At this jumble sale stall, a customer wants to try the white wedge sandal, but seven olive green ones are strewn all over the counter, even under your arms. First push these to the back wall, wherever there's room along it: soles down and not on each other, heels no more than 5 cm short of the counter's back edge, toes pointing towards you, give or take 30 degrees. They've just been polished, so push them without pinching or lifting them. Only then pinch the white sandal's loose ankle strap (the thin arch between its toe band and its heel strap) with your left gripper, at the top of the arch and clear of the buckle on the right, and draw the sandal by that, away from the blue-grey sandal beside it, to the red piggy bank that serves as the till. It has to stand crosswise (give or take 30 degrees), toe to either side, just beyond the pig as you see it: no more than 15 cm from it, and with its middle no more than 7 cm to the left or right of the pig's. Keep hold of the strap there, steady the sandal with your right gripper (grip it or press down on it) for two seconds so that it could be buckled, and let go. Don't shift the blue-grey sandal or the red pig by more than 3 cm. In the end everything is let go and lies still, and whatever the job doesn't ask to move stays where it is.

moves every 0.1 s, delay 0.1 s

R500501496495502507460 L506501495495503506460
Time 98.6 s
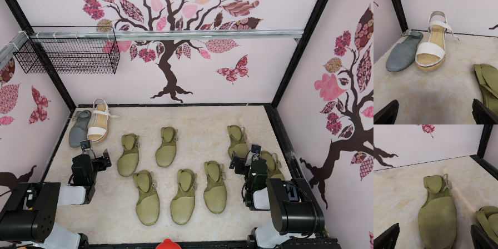C550 R569702376502529596599514494096 L405703376481535592598499521095

R501502491491504513460 L512501489490507511460
R501501488487506518460 L517500484486510516460
R501501488486508521460 L518498483485511518460
R502506488483509522460 L516502482483512520460
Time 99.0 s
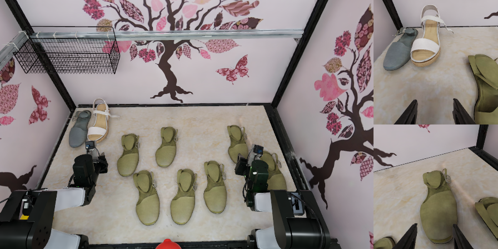C550 R569701373502536593597523489038 L409703373485541590599508513037

R502509487481510523471 L515505482481512520474
R502510486480512523487 L514502483482513520491
R501508486480512522500 L515500483483514520500
R501507485480513521500 L514500482483515519500
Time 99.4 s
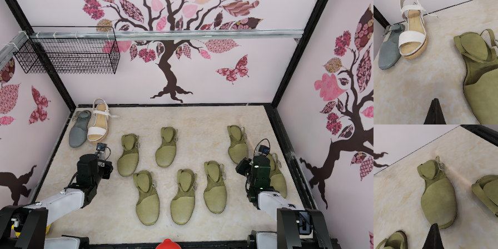C550 R569703369502551586588539475000 L415704367489554584597526496000

R501507485480514521500 L515501482483516519500
R501507485480515520500 L515500482483516518500
R501507485481516519500 L515499482483517517500
R501507486481517518500 L515498482484518517500
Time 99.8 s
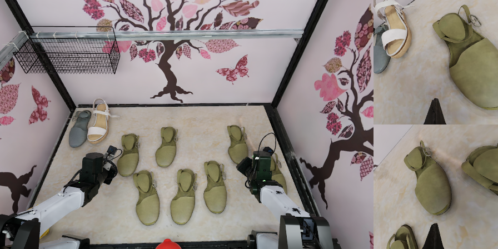C550 R569705366502566575575548455000 L420705361494566575589538474000

R502508487481518517500 L515497481485519516500
R502511491480518516500 L516497481485520515500
R502512492479519515500 L516497480486521514500
R502512495479519513500 L517496481486522512500
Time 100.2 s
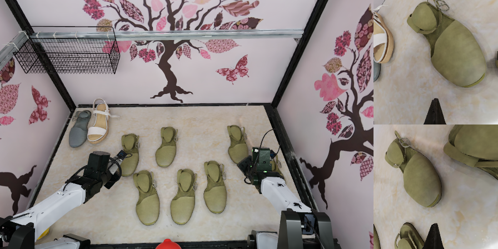C550 R569708363501579561559549436000 L425706356497576565575545452000

R501511496480519512500 L518497480486523511500
R501510498480520511500 L520497481486523510500
R501511499480521510500 L521498481486524509500
R501510500480522508500 L520502481485524508500
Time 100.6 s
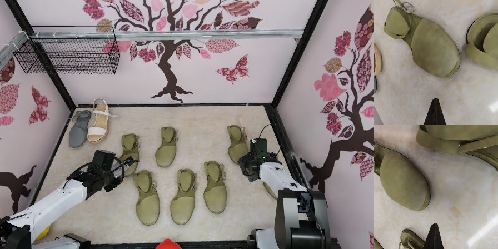C550 R569712363500590544541540418000 L430705351501584554558544431000

R501510500479522507500 L518505480484524508500
R502509500479523505500 L515510484483524508500
R502509500479523504500 L513513487482524507500
R502510500482519502500 L508516494482523507500
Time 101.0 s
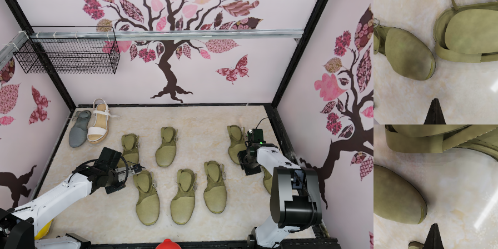C550 R569715367500597524517524404000 L435708347504593538534534412000

R501511500484514501500 L506517498482523506500
R501507497489509500500 L504515502483522504500
R501503495492505499500 L502512504485519503500
R501499494495503498500 L501508503488517502500
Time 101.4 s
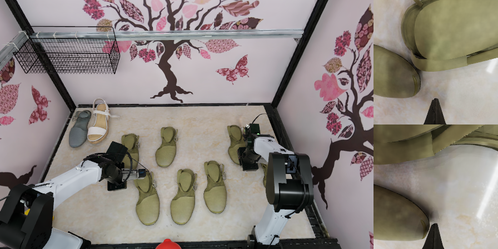C550 R569718369500599515506515401000 L436714348504597522516521404000

R501498495496502498500 L502504500491513501500
R501498497497501498500 L502502500493509500500
R501498497497501498500 L501502500494505500500
R501498498497500498500 L501503502494503500500
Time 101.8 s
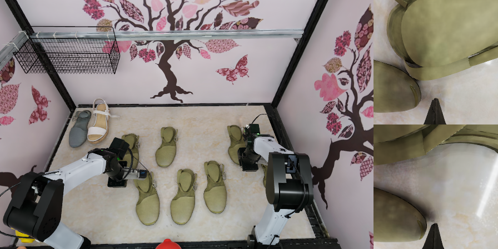C550 R569718368500599514504514401000 L436716350505599514504514401000

R501498498497500498500 L501504503494502500500
R501498498497500498500 L501503504495502499500
R501498498497500498500 L500501501496501499500
R501498497497500498500 L500499499497501499500
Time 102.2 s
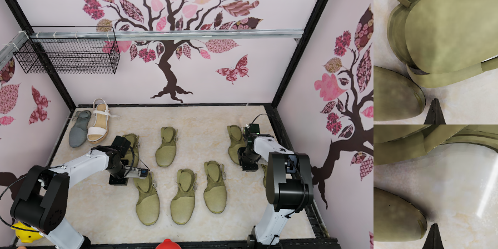C550 R569718368500599514504514401000 L436718352504599512503512401000

R501499497498500498500 L501498498497501499500
R501500497497500498500 L501498498497501499500
R501500497498500498500 L501498498497501499500
R501500497 L501498498497500499500
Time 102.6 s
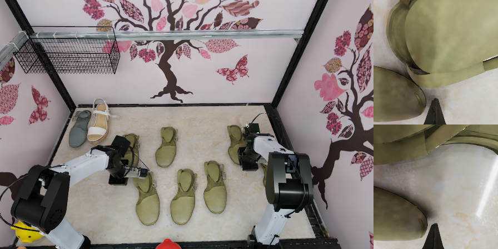C550 R569718368500599513504513401000 L436718352504599512502512401000

R501500497 L501498498497500499500
R501500497 L501498498497500499500
R501500497 L501498498497500499500
R501500497 L501498497497500499500
R501500497 L501498497497500499500
R501500498 L501499497
L500500497
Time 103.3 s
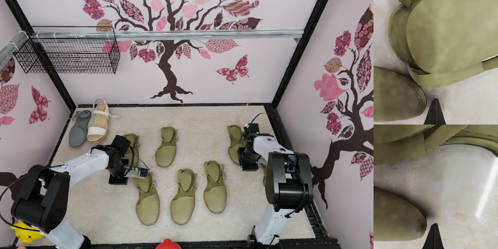C550 R569718367501599512505512401000 L437718352505599511502511401000

L500499498
L500499498
L500499498
L500500498
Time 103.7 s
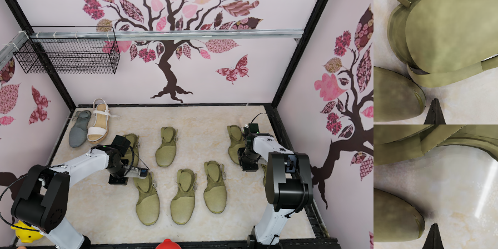C550 R570718367502599512504512401000 L437718352505599511502511401000

hold
hold
hold
hold
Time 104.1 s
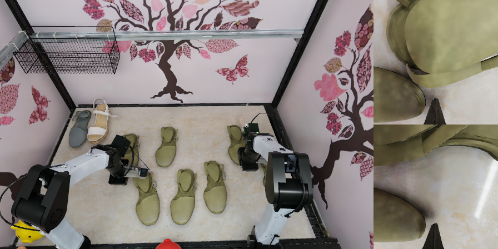C550 R570718367502599512504511401000 L437718352505599510502510401000

hold
hold
hold
hold
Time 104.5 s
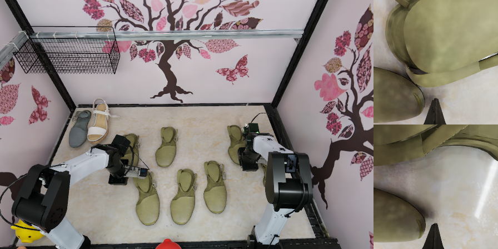C550 R570718367502599512504512401000 L437718351505599509502509400000

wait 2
R500504500 L500503500
R500507500 L500507500
R497507512499503501500 L502507514499499500500
R495505523499505501500 L504506527
R493502534501509502500 L508502541500494499500
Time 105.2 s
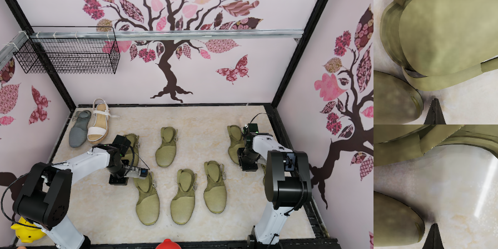C550 R569719369502599510503510401000 L437719353505600507502507400000

R492499537503512502500 L510498545503490498500
R495499527503511502500 L508498533503490498500
R497500527503510502500 L505499530502486498500
R499500529503509502500 L503500532502482498500
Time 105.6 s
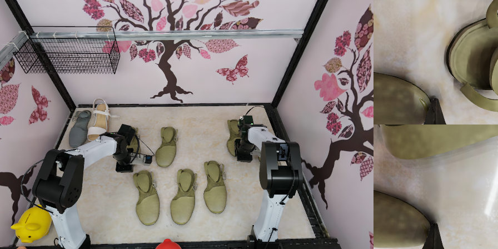C550 R567720380501599513494513401000 L440719367506599510509510401000

R500500526503507501500 L503500529502483498500
R502500529504504501500 L500500533503482497500
R503499531505502500500 L497500536504481497500
R503500527504501500500 L496501530503484497500
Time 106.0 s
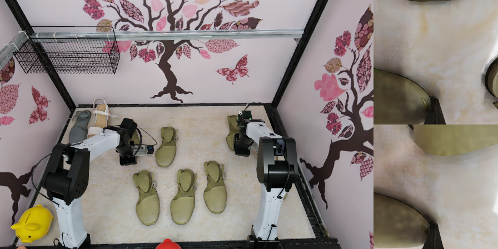C550 R567720389501599515488515402000 L441719376506599512523511403000

R506500530505499499500 L497501518503489498500
R508500534506497499500 L499501505501494499500
R511500542508495498500 L501500502501496500500
R513500544509492497500 L501500502501497500500
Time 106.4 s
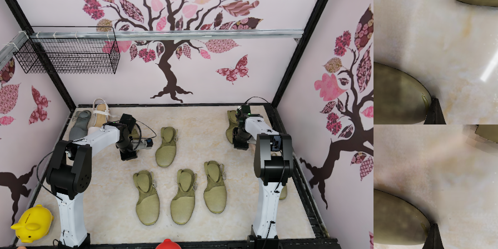C550 R567720399501598520489520403000 L440719381507599515533512406000

R514501540509492497500 L501500502
R514500537509492497500 L501500502
R511489521508487495500 L502500502
R508477507507481493500 L501500502
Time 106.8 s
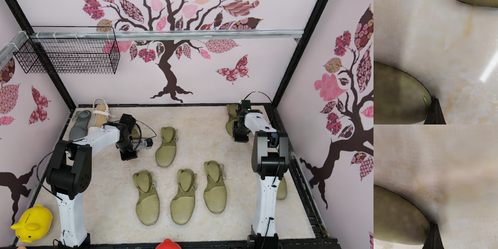C550 R569720410502596527497527404000 L440719381507599515534511407000

R506467496507476491500 L501500502
R506457492508474490500 L501500502
R504453484508472489500 L501500502
R501456479507472489500 L501500502
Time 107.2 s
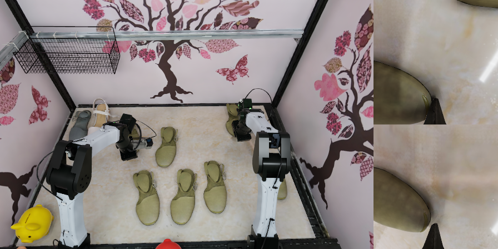C550 R569715409502595530519529406000 L440719381507599515535511407000

R498470471502471489500 L501500502
R494482468499471490500 L501500502
R492491465497471490500 L500500503
R489494462497471491500 L499500503
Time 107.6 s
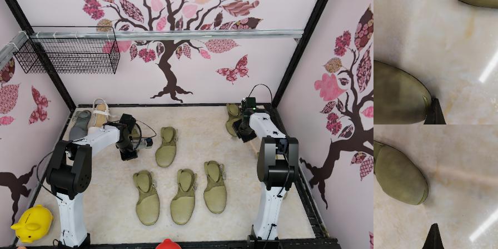C550 R569707400502595531547526416000 L440719381507599515536511407000

R487493462498470491500 L499500503
R488490464500470492500 L500500502
R489489468501471492500 L500500502
R490490472501474493500 L500500502
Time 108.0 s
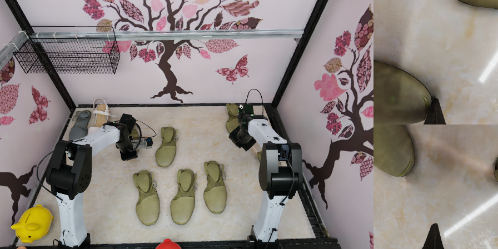C550 R564707388501596526570518431000 L440719381507599515536511407000

R492492477501478495500 L499500502
R495494485501485496500 L499500502
R497494486502487497500 L500500502
R496494487502488498500 L500500502
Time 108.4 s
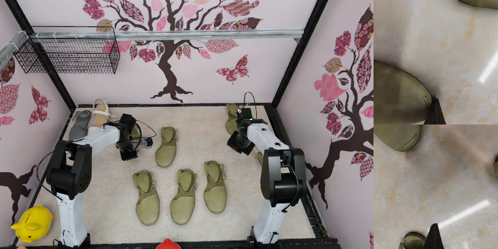C550 R562707383501597525581514443000 L440719381507599515536511407000

R496494486502489498500 L500500502
R495492490503490499500 L499500502
R496493490503490499500 L499500502
R496494489503491499500 L499500502
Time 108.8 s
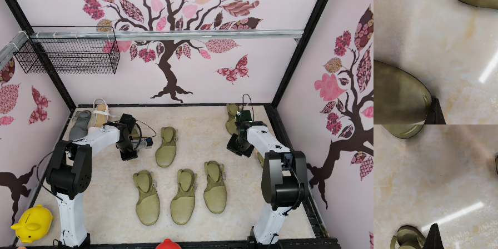C550 R561707379501597524586512450000 L440719381507599515536511407000

R496494489503491499500 L500500502
R496493493503492499500 L500500502
R497493496504494500500 L500500502
R498494498503496500500 L499500502
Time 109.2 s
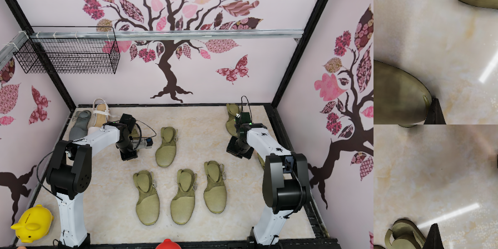C550 R561706377501597524589510456000 L440719381507599515536511407000

R499495498503497500500 L499500502
R499494499504498501500 L499500502
R499494499504498501500 L500500502
R499494499504498501500 L500500502
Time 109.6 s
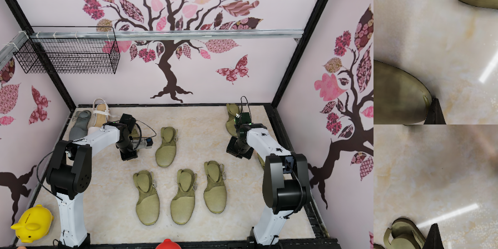C550 R561707376501597524590510457000 L440719381507599515536511407000

R499494500504498501500
R499493500504498501500
R499493500504498501500 L499500502
R499493500504498501500
R499493500504498501500
R499493500504498501500
R499494501503499501500
